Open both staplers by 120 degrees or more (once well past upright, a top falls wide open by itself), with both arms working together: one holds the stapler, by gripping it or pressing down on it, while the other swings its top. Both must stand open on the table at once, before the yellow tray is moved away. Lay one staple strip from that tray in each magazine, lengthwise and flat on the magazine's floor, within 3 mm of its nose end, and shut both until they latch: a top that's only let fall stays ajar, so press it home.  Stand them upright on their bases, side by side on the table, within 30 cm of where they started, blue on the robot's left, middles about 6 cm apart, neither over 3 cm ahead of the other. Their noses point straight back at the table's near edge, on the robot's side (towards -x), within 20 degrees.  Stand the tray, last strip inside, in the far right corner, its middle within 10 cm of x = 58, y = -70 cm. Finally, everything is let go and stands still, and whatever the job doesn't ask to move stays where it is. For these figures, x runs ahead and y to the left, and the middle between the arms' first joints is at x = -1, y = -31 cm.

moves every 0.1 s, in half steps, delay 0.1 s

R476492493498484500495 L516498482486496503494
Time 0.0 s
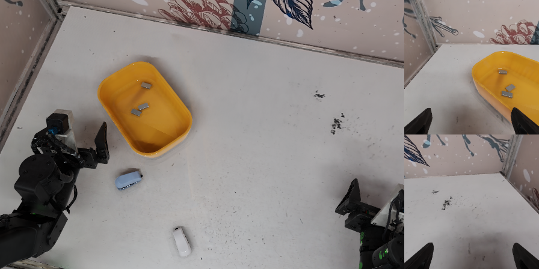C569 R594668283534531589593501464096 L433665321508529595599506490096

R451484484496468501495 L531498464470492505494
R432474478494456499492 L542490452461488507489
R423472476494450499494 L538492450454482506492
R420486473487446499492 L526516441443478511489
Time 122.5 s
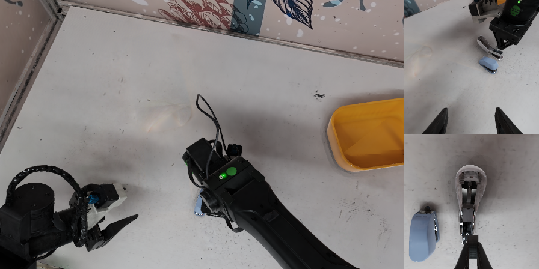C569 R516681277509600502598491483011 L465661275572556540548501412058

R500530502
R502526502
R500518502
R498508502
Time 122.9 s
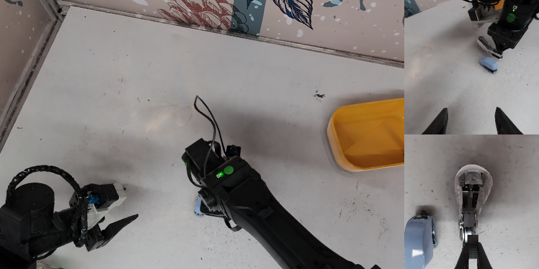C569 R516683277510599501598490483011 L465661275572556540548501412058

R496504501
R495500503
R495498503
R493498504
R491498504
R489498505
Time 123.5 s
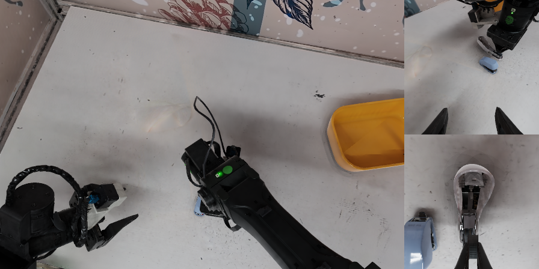C569 R516684277510599500598490482011 L465661275572556540548501412058

R487496507
R487496505
R489496505
R491496504
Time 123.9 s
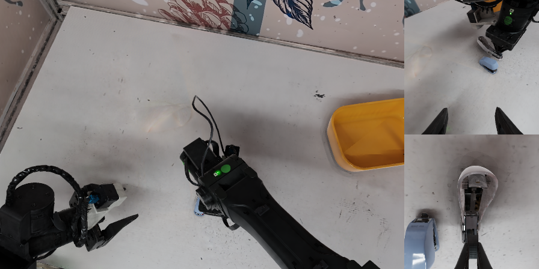C569 R515684277510599500598490482011 L465661275572556540548501412058

R493498506501502506500
R494498508503504512500
R494500508504506516500
R495500507504508520500
R498492509506506517500
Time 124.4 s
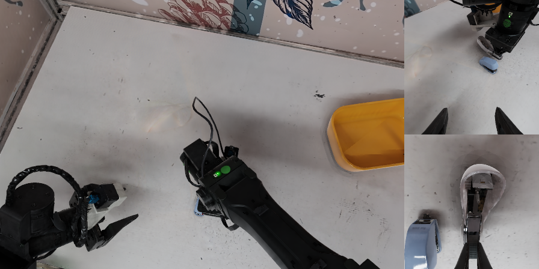C569 R514686277507600500598494481011 L465661275572556540548501412058

R498490509505506513500
R498490509506504507500
R498488509505502505500
R498488509505502505500
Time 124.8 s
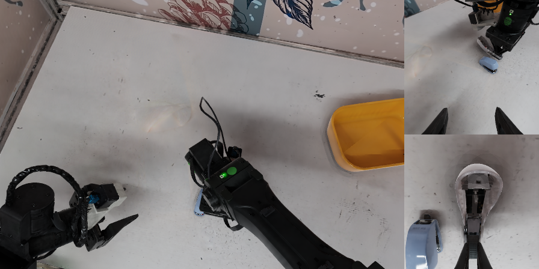C569 R514686277503600500598497479011 L465661275572556540548501412058

R500488508505502505500
R500490508505500505500
R500490508505500505500
R499490506
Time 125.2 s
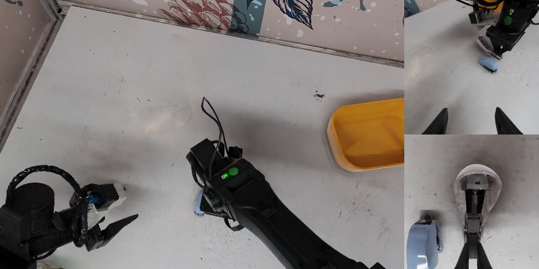C569 R514686277502600501598499478011 L465661275572556540548501412058

R499490504
R500490502
R500492500
R502494500
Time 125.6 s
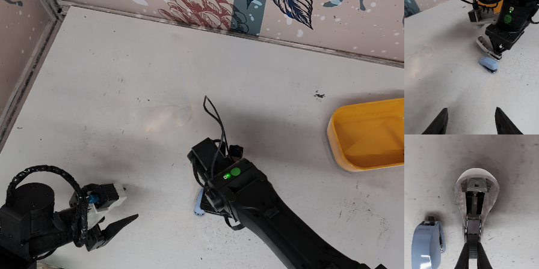C569 R514685278501600503597500478011 L465661275572556540548501412058

R502496498
R502496498
hold
hold
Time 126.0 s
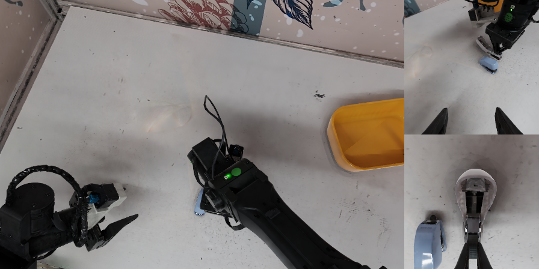C569 R514685278500600503597500478011 L464661275572556540548502412058

hold
hold
R502500498498500498514
R502500498498500498508
hold
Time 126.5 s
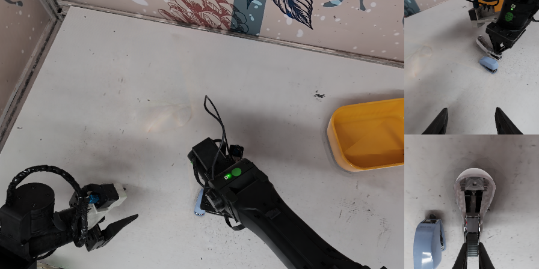C569 R514685278501600502598500478018 L464661275572556540548501412058

hold
R497500505
R497500505
R497500505
R497486505
R497472505
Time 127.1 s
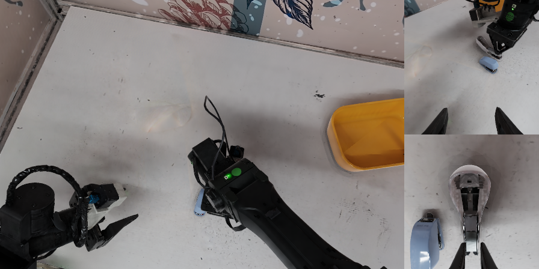C569 R514684277501600502598499478019 L464661275572556540548501412058

R499450504502500500513
R500434502500500500513
R509438523500500500515
R515448540500502500508
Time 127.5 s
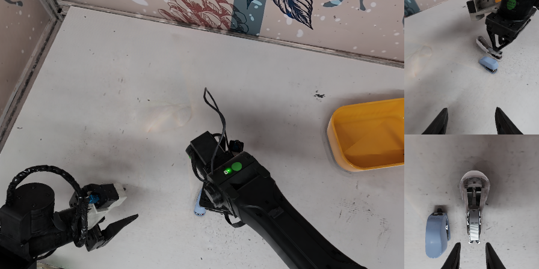C569 R513677280500600503598500478035 L464661275572556540548501412058

R519470537500502498505
R519502531495502495500
R515528521490498492500
R512538524490498492500
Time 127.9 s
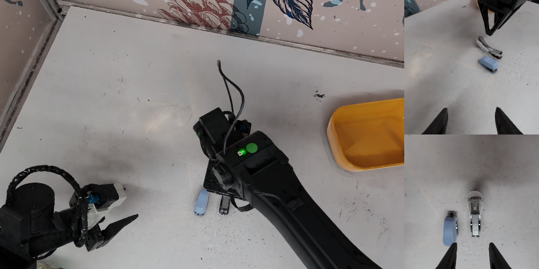C569 R515669286498600506597503476039 L464661275572556540548501412058

R512532524493500495500
R511524522495500497500
R509520521
R504522520
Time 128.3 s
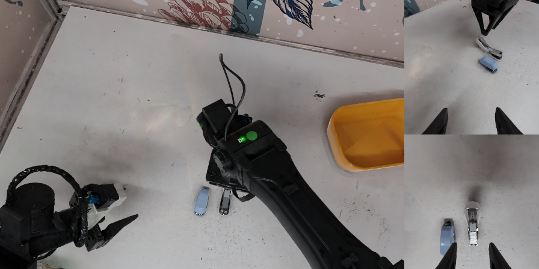C569 R516671290500600505597501476039 L464661275572556540548501412058

R504526518495500497500
R504528518493500497500
R505526513493500497500
R504524509493500497500
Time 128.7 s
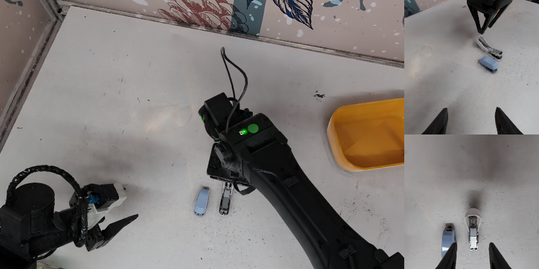C569 R517671294500600505597502476039 L464661275572556540548501412058

R502522502493500497500
R500522500495500497500
R500524500
R500524500
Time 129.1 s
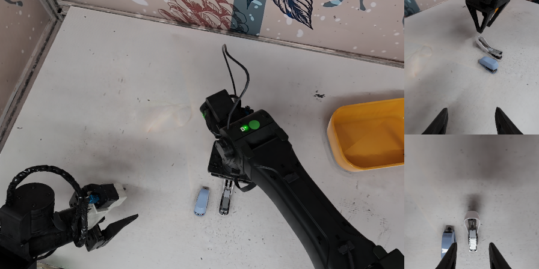C569 R517671294500600504597501476039 L464661275572556540548501412058

R500522500
R498516500
R498506500
hold
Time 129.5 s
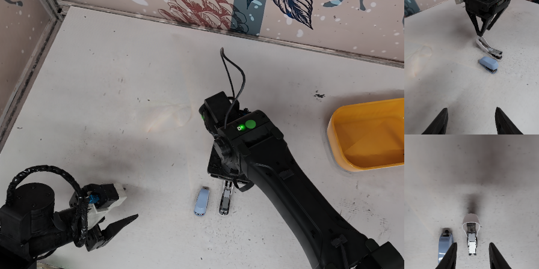C569 R517674294501600502597499476039 L464661275572556540548501412058

hold
hold
hold
hold
hold
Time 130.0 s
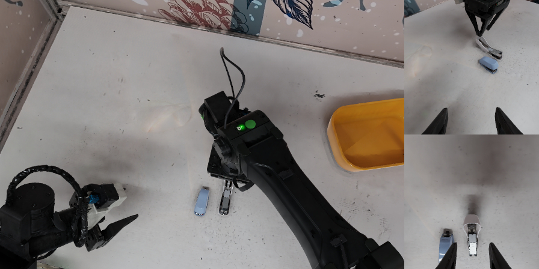C569 R517674294501600502597500476039 L464661275572556540548501412058

hold
R500522498492498502500
R499544496482496504500
R499564494477494505500
R499572496473492506500
R502544498481494506500
R498512500489496507500
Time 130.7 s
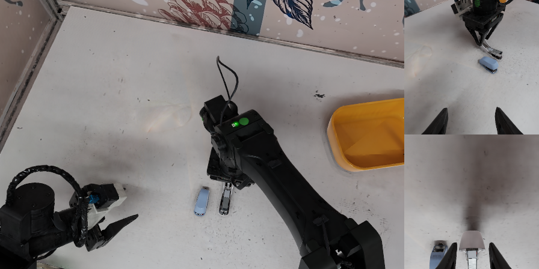C569 R517685293500600492598498478039 L464661275572556540548501412058

R498492500495496505491
R497488503499498504491
R500492498497498503482
R501496496496500501482
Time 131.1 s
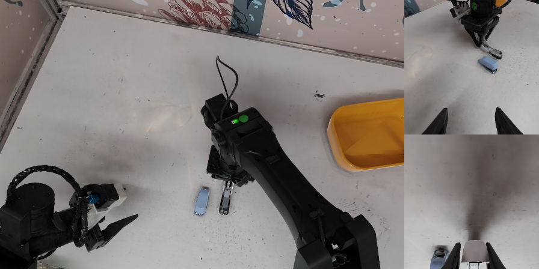C569 R517685294498600491598500480028 L464661275572556540548501412058

R502496498496500501483
R502498498498500500484
R503500497498500500491
R503502497498500500491
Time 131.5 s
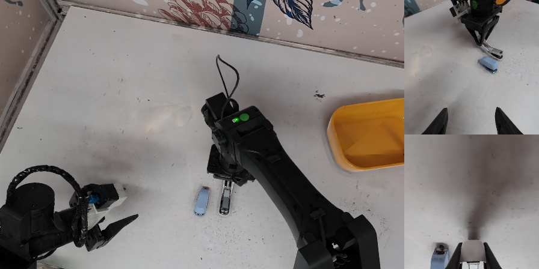C569 R517685294498599490598500480025 L464661275572556540548501412058

R502494498516500496491
R499486496531500493490
R498480492545500490490
R496470501557502489490
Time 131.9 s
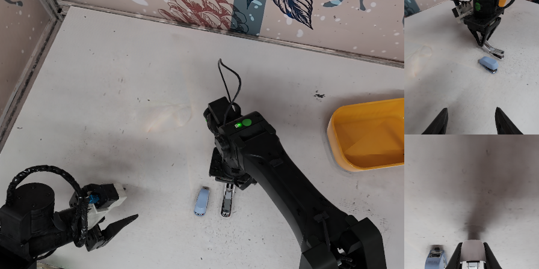C569 R518686292500600493598499480025 L464661275572556540548501412058

R486468511566502491490
R486466520570504492490
R487468523570506492490
R489470523570508492490
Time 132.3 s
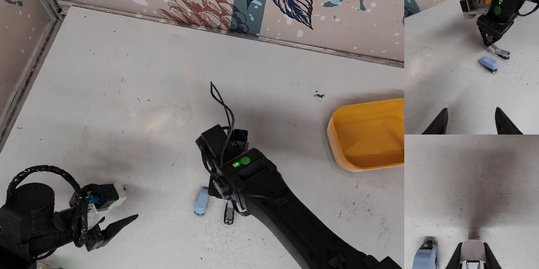C569 R518683288507598520598497483025 L464661275572556540548501412058

R488470521570508494490
R488472519570508494490
R488474519571508496490
R489476517571508496490
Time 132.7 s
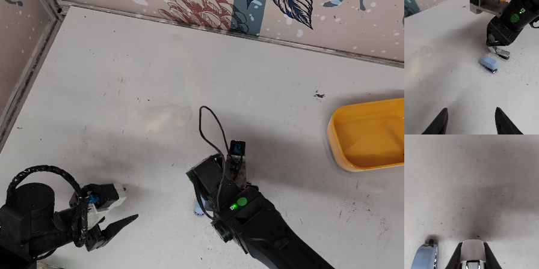C569 R518682287511590543599495484025 L464661275572556540548501412058

R489478515571510498490
R490480512569510499490
R492482508568510501490
R494484501566508502490
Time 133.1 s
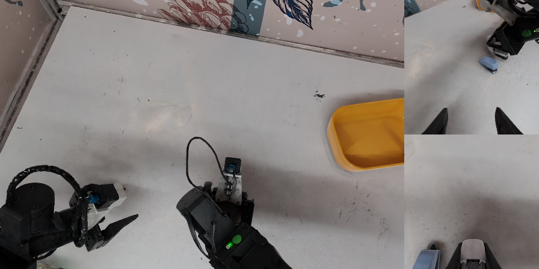C569 R517680287516572567598494482025 L464661275572556540548501412058

R495486495564506500490
R494488491563504498490
R496492491561504497490
R495494489561502497490
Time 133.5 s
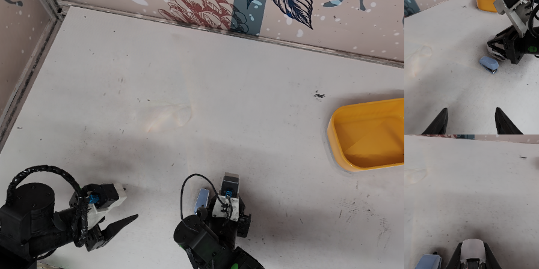C569 R516679286519549585598497480025 L464661275572556540548501412058

R500496490543502499490
R502496491525500501490
R503496493511498502514
R502498491507498503508
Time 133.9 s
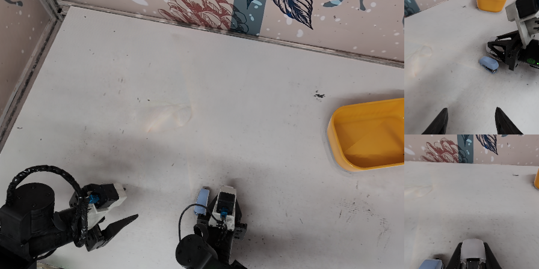C569 R515679285520530593598498479026 L464661275572556540548501412058

R502498491505500505505
R501494494508500506500
R499488496508502508500
R498488498508502506500
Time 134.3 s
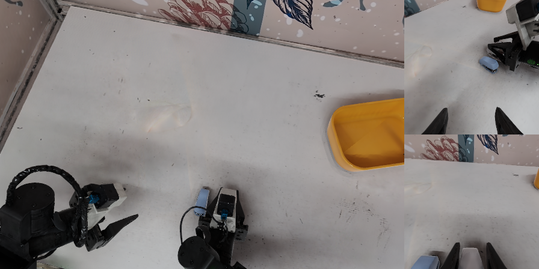C569 R516680285520530593598497480033 L464661275572556540548501412058

R498490498505502505500
R499486496489502507500
R503482493475502506500
R498474492463500508500
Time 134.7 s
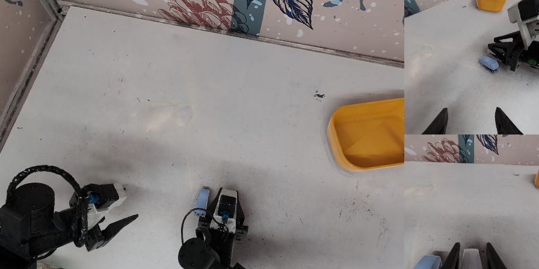C569 R516680284519531593598498480033 L464661275572556540548501412058

R491464496458500514500
R494474493452500513500
R507488486444500508500
R514506480450500505491
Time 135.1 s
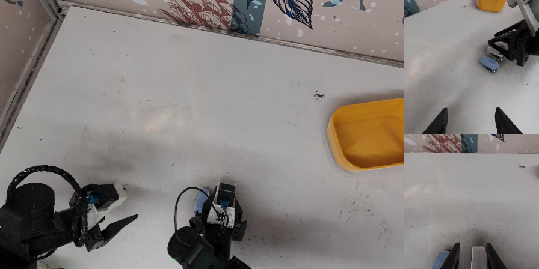C569 R513674284516547587598501481033 L464661275572556540548501412058

R514514478458500503491
R509520477472500502482
R504516483482502504484
R499512488491502506487
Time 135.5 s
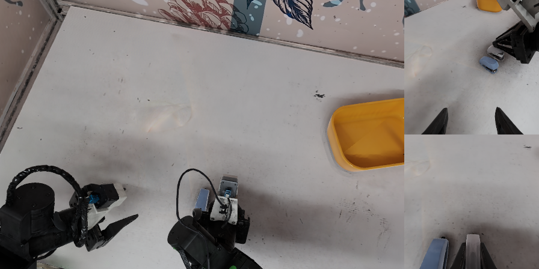C569 R514677282516561577598498481014 L464661275572556540548501412058

R499516486493502504491
R500522484492502502495
R504530481492502500500
R503536479492500500500
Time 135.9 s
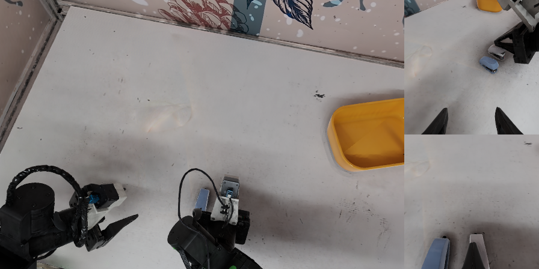C569 R514677281515562577598501480000 L464661275572556540548501412058

R503540477491500498500
R506534480491500498500
R505522487494502499500
R506516488492502500500
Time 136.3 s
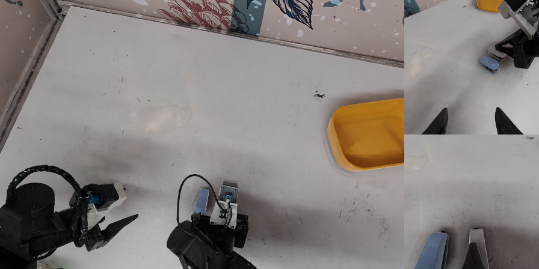C569 R514681280515562577598501480000 L464661275572556540548501412058

R506516488491500498500
R509482502491500498500
R512448516491500498500
R506438492495500497529
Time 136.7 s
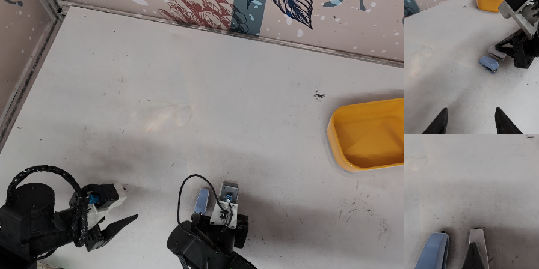C569 R514681280515563576598501480000 L464661275572556540548501412058

R498432472504500499529
R494436456508500500519
R496452466508502498500
R508460472507506496529
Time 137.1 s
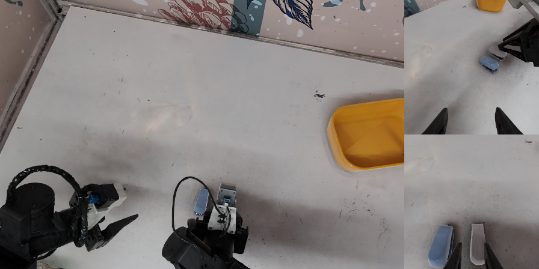C569 R512675276513563576598500483028 L464661275572556540548501412058

R515464476507508496529
R513460477510508498515
R509458477510506500500
R513460483510506500500
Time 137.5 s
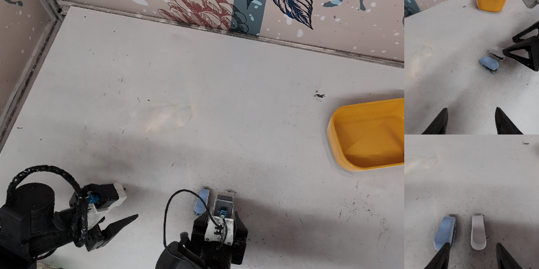C569 R511673271514562577598499483056 L464661275572556540548501412058

R515464484510508498500
R515466484508508498500
R515468484508506498500
R516466488508506498500
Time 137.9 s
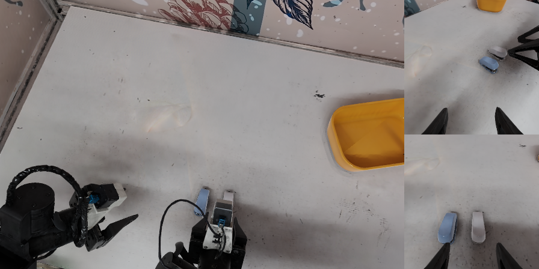C569 R510671269515561578598499482056 L464661275572556540548501412058

R515466495508506500500
R516470496508506498500
R516472498506506499500
R514474499506504499500
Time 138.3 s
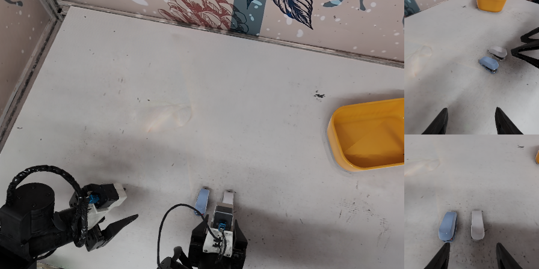C569 R510670268515560579598500482056 L464661275572556540548501412058

R515474501506504499500
R513474501506504499500
R513478501506504499500
R508486500
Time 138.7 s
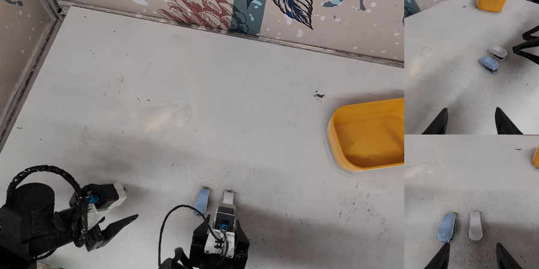C569 R511668267516559579598500481056 L464661275572556540548501412058

R504492501
hold
hold
R496498501
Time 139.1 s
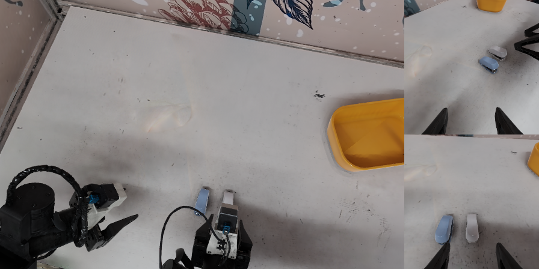C569 R513667267517558580598499480056 L464661275572556540548501412058

R496498501
R496498501
R496498501
R496498501
R496498501
R496498501
R496498501
R496498501
R496498501
R497498503
R497498503
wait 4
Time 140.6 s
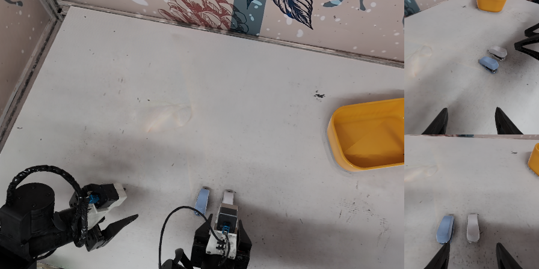C569 R512667267517557580598499480056 L464661275572556540548501412058

hold
hold
hold
hold
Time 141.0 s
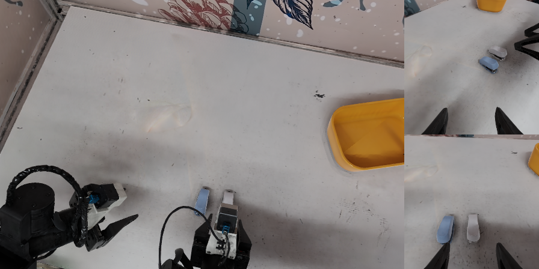C569 R512667267517557580598499480056 L464661275572556540548501412058

done
